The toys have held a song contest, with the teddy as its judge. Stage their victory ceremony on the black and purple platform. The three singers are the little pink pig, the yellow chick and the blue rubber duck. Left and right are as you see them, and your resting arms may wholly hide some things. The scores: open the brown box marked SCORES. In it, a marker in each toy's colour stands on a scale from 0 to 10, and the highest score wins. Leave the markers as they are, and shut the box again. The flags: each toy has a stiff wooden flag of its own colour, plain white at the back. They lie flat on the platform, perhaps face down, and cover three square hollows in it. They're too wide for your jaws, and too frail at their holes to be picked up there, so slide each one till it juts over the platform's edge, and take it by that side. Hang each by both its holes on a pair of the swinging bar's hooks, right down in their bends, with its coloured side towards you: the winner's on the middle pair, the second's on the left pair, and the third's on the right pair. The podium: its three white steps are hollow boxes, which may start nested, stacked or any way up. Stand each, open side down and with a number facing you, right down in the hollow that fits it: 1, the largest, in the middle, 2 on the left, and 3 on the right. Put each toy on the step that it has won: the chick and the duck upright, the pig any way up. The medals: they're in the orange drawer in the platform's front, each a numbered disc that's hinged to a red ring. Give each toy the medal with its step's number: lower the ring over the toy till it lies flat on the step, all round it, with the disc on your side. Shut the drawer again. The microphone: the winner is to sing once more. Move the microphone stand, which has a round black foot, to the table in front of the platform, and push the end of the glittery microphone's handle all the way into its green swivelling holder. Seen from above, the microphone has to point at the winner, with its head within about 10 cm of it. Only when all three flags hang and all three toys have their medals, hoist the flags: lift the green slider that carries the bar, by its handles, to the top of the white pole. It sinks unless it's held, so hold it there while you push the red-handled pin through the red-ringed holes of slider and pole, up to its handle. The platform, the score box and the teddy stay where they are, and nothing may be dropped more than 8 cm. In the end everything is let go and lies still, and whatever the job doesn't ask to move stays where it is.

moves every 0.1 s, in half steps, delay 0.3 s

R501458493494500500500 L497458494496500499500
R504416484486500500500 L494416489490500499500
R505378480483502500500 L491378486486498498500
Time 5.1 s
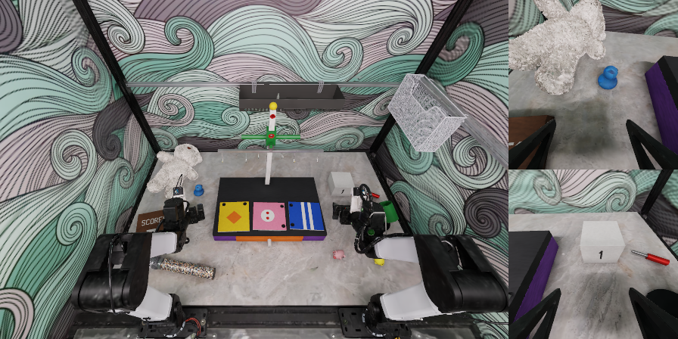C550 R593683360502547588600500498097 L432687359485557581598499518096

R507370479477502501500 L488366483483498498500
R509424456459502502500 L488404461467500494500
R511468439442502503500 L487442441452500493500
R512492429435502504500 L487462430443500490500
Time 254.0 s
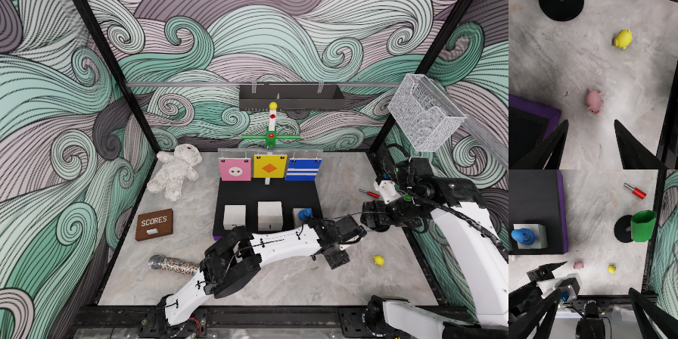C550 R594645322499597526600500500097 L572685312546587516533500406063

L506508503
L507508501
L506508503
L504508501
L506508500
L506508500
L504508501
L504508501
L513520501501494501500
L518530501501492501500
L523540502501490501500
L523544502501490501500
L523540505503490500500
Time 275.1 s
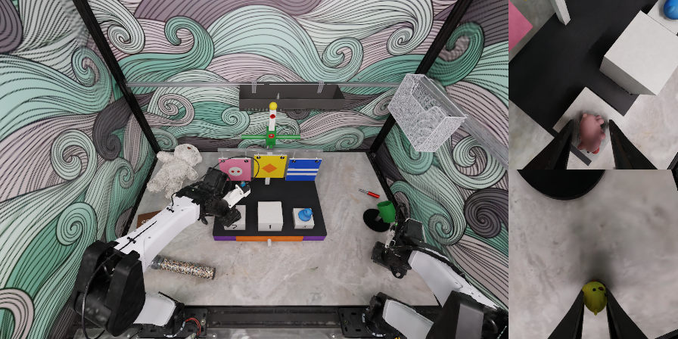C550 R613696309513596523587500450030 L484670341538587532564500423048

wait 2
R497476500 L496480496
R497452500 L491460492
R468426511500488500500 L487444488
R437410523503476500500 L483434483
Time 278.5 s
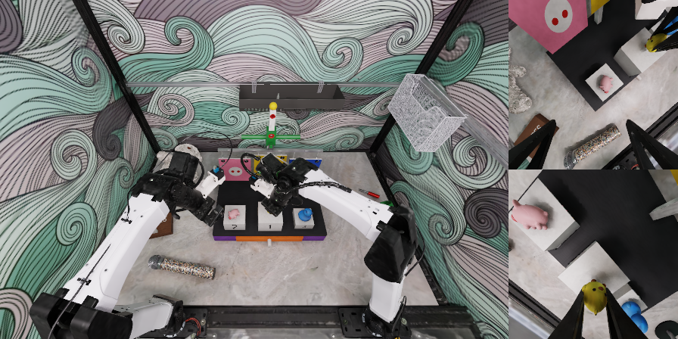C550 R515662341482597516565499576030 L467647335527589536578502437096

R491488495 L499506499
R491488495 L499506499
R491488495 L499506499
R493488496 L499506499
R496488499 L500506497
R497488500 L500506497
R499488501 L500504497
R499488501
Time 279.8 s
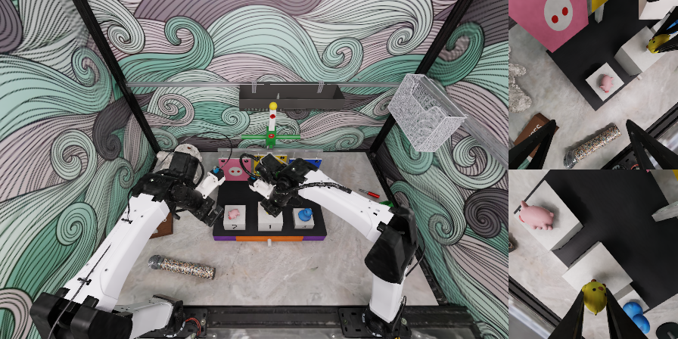C550 R514661340481597516564500577030 L466647335527590536578502438096

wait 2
R501508501
R501516501
R503522500
R504528498
R506528497
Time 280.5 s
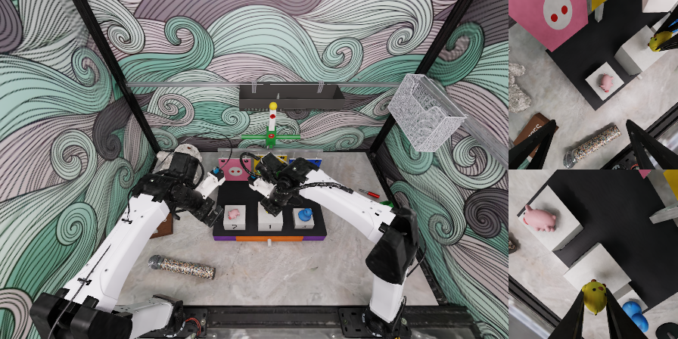C550 R514660340480596517564500577030 L466648335526590535578501438096

R504528498
R503530497
R506528497
R506522497
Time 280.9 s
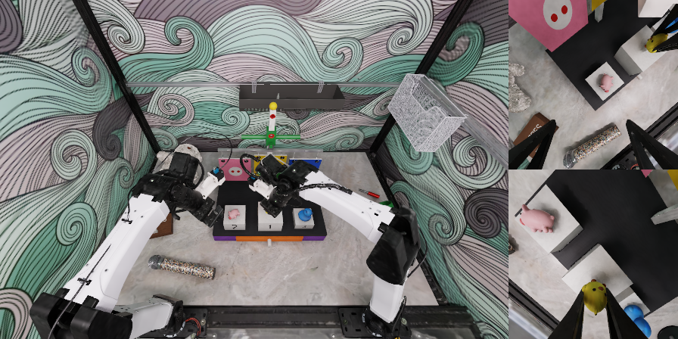C550 R514662341479596518564500577030 L466648335526590535578501438096

R506516497
R506512497
R504514496
R506514494
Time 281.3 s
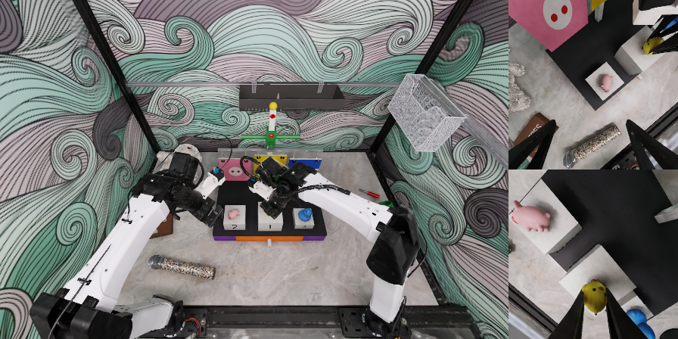C550 R514664341479596518564500577030 L466648335526590535578501438096

R507512496
R506510497
R506510497
R506510497
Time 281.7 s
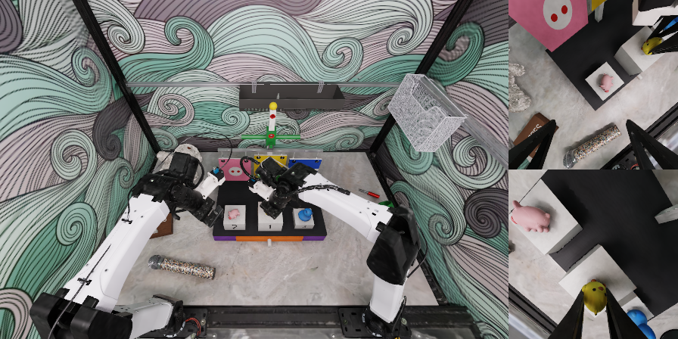C550 R514664341479596518564500577030 L466648335526590535578501438096

R506510497
R506510497
R504510496
R504510496
R504508498
R504506498
R503506497
R503506497
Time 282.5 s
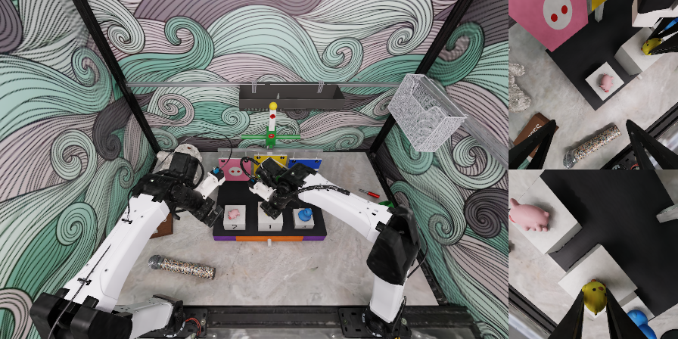C550 R514665340479596517564500577030 L466648335526590535578501438096

R503506497
R504506498
R503506497
R503506497
R504506498
R504506498
R503506497499500499522
R503506497499500499522
R503506497499500499514
R504506498
R503506497
R501504499
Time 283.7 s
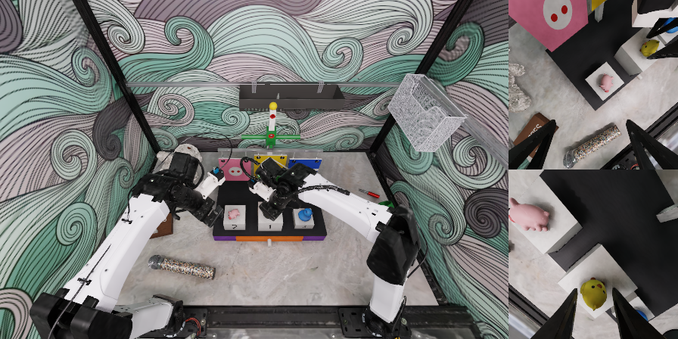C550 R514665340479596517564500577051 L466648335526590535578501438096

hold
hold
hold
hold
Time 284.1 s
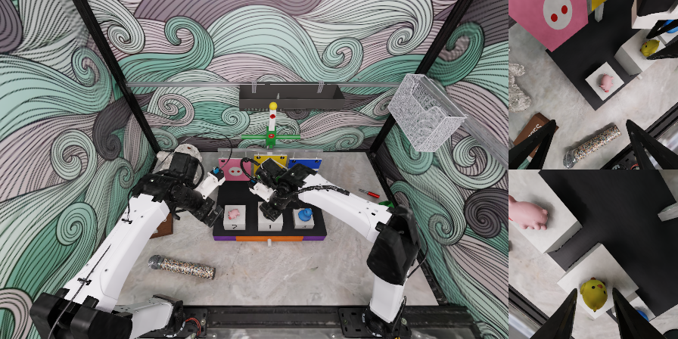C550 R514665340480596517564500577051 L466648335526590535578501438096

R504480498
R507458496
R510438493
R510424493
R514428474511518497500
R516438457521534492500
R515452435538558489500
R515464429549576489500
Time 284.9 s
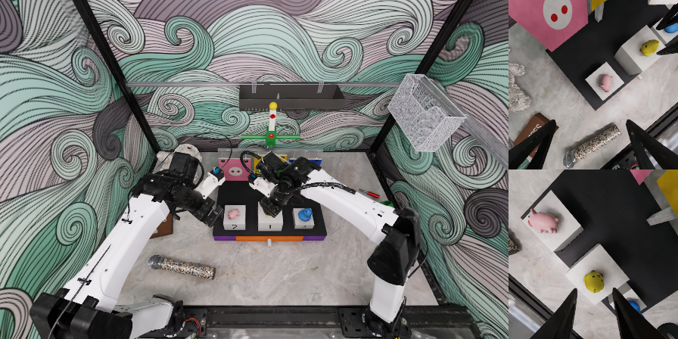C550 R514657340478596519564500577051 L466648335526590535578501438096

R517502442556584496500
R518530464562586507500
R519576483566578521500
R508596491569568535500
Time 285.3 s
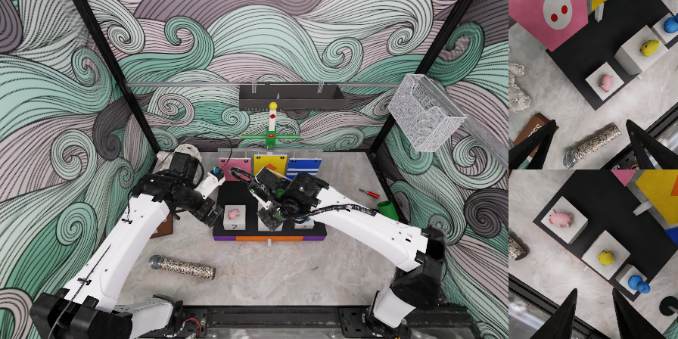C550 R513649326486592537577487562051 L466648335526590535578501438096

R497608494572560546496
R482604496575552558500
R473598496575548560500
R473602496574546559500
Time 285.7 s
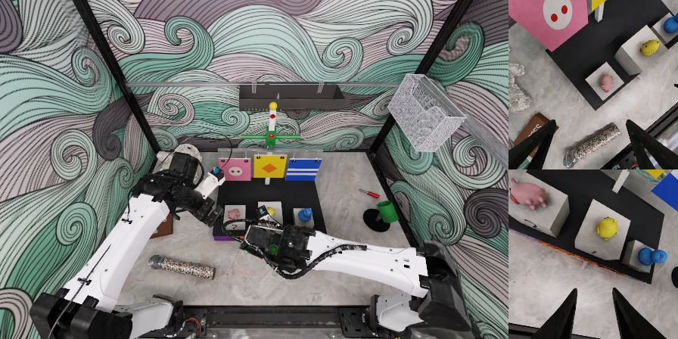C550 R517663316500582557590475536051 L466648335526590535578501438096

R476570519556536545500
R487534540540526536500
R493494543529518528500
R498484537523514516500
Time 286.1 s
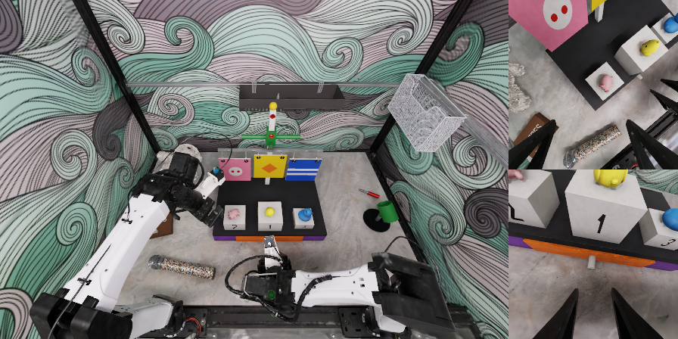C550 R516687309499560580599487511048 L466648335526590535578501438096

R506490522518510504500
R512494517516508498500
R516498515513508495500
R516500515513508493500
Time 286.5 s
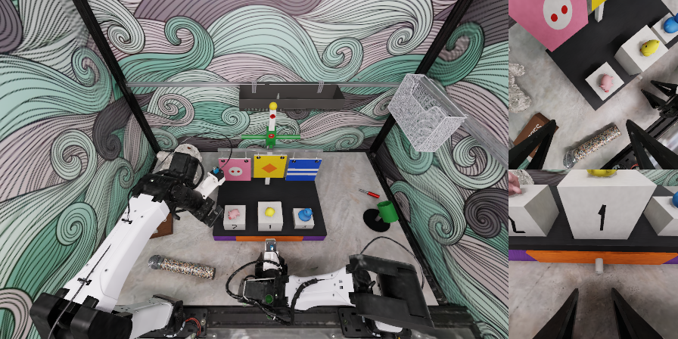C550 R513689312496552585600501504048 L466648335526590535578501438096

R519500515513508493500
R519500515513508493500
R519500515513508493500
R517500514513506493500
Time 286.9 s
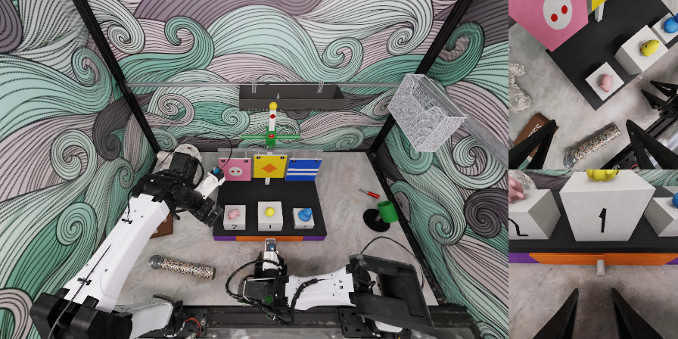C550 R512688313495551586600503504048 L466648335526590535578501438096

R517500514513506493500
R516502512510506493500
R516504512510506493500
R514504511508506491500
R514504511507506493500
R514504511507506493500
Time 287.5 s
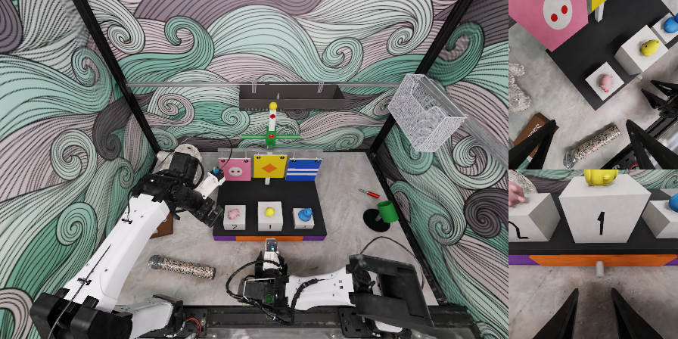C550 R513688313496550587600503503048 L466648335526590535578501438096

R514504511507506493500
R514504511507506493500
R514504511508504491500
R514504511508504491500
R514504511508504491500
R514504511508504491500
R514504511508504491500
R513504510505504491500
R512504508504504493500
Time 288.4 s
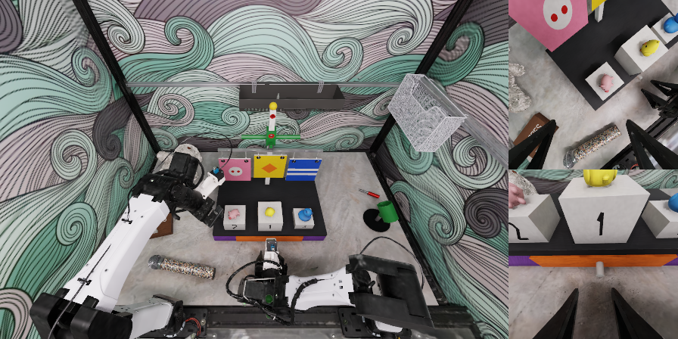C550 R513688313496549587600504503048 L466648335526590535578501438096

R510504507504504493500
R511504505504502493500
R509504505504502493500
R509504505504502493500
R510504507504502493500
R509504505504502493500
R509504505504502493500
R509504505504502493500
R509510517504502493500
R509516528506504494500
R509516528504502493500
R508518527504502493500
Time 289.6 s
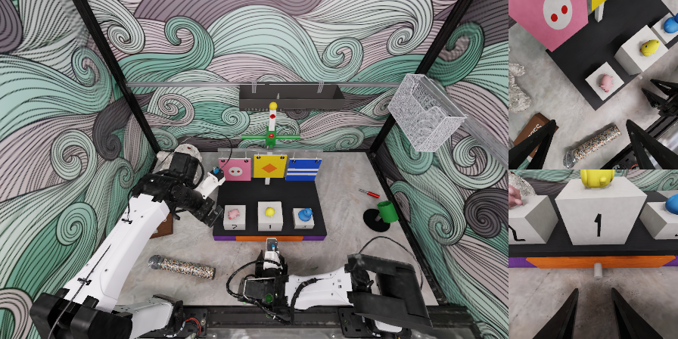C550 R513688314497549587600503502048 L466648335526590535578501438096

R502514524503500494500
R502516524
R502516518
R502516516
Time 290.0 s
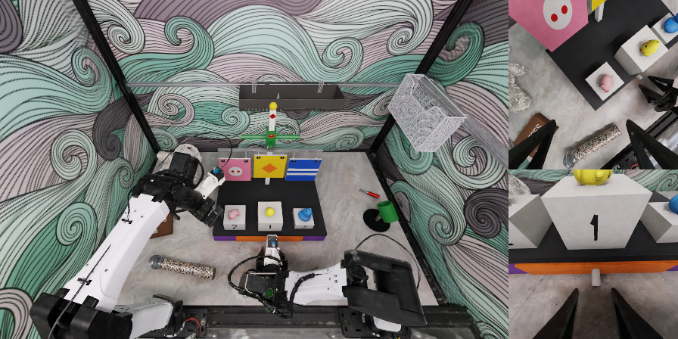C550 R514689318499548588600502500048 L466648335526590535578501438096

R500516514
R503518517
R505520518
R502520516
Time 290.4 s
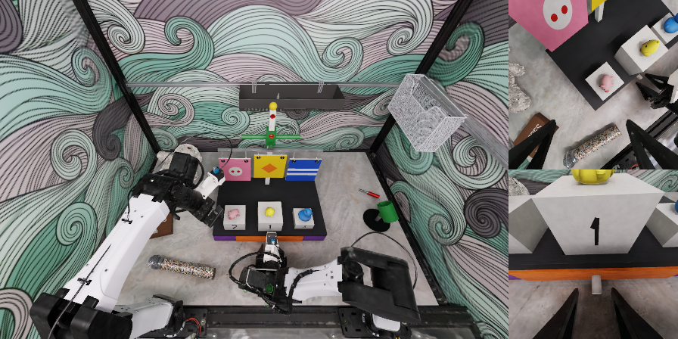C550 R514690320499547588600502500048 L466648335526590535578501438096

R500518508
R499514504
R499514501
R500514500
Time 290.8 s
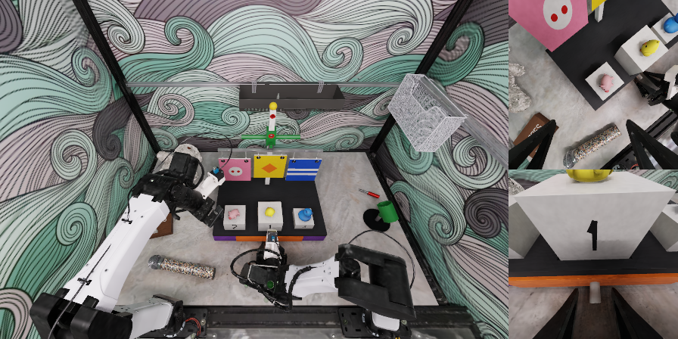C550 R515691323500546589600502499048 L466648335526590535578501438096

R500514500
R501514501
R501514501
R501514501
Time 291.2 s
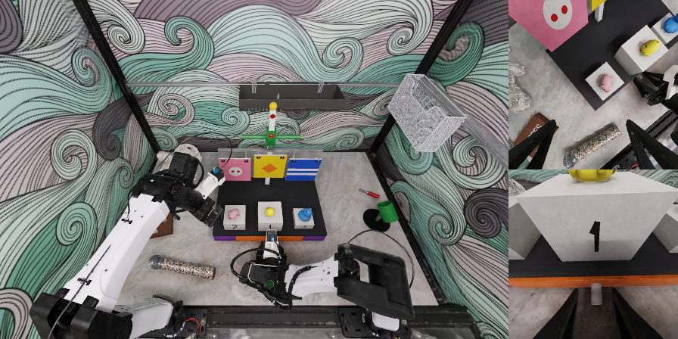C550 R514691323499546589600502500048 L466648335526590535578501438096

R503514500
R503514500
R503512500
R501510501
R500510500
R501510499
R500506500
R500506500
